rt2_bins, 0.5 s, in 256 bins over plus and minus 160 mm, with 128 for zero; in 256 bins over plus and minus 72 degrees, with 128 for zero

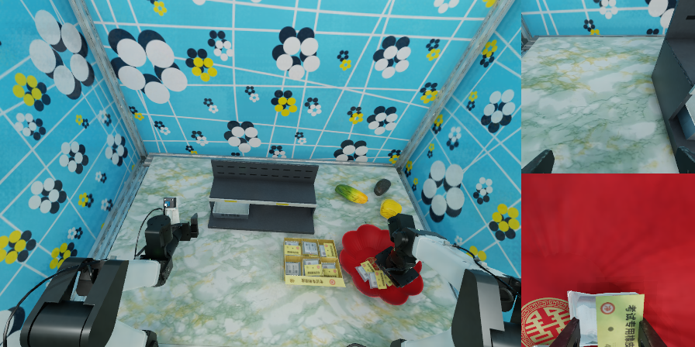R 243 -370 23, 2 -17 -98, -88 -48 7, 42. L 388 304 82, 92 2 -40, 3 -100 1, 93. Camera -51 45 797, 67 0 -74, 3 -100 3

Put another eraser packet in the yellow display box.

0 129 140 167 129 129 187 149 128 128 128 128 128 128 0
